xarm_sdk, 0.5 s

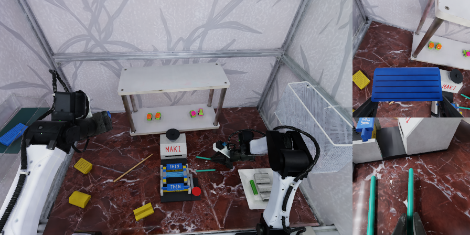R 362 -190 23, 20 83 -52, 97 -24 0, 7. L 336 274 345, 74 -3 -67, 17 -96 22, 75. Camera -116 22 828, 70 -4 -72, -6 -100 0
right.set_servo_cartesian([361.6, -190.4, 23.3, -179.9, -58.7, 76.2])
right.set_gripper_position(66)
left.set_servo_cartesian([335.9, 273.9, 344.9, 161.5, -44.9, 23.1])
left.set_gripper_position(714)

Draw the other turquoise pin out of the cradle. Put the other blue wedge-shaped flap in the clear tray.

right.set_servo_cartesian([358.7, -192.2, 13.1, -178.5, -57.2, 74.3])
right.set_gripper_position(0)
left.set_servo_cartesian([380.7, 396.0, 440.8, 147.8, -51.6, 40.0])
left.set_gripper_position(650)
